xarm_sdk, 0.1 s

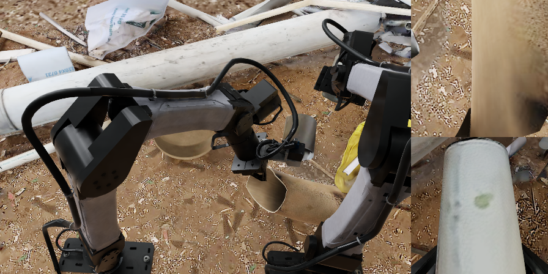R 457 -333 82, 57 -30 -76, -43 -90 3, 81. L 191 -112 66, -19 -46 -87, -97 21 10, 12. Camera -125 2 699, 54 3 -84, 6 -100 0
right.set_servo_cartesian([456.5, -333.3, 82.1, 177.5, -40.4, -23.8])
right.set_gripper_position(753)
left.set_servo_cartesian([191.2, -111.7, 66.1, 173.3, -29.0, -98.8])
left.set_gripper_position(111)

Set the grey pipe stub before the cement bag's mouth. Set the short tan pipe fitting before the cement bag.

right.set_servo_cartesian([452.9, -303.4, 55.7, 179.2, -39.4, -15.0])
right.set_gripper_position(555)
left.set_servo_cartesian([192.0, -132.5, 46.3, 173.6, -29.9, -97.7])
left.set_gripper_position(3)
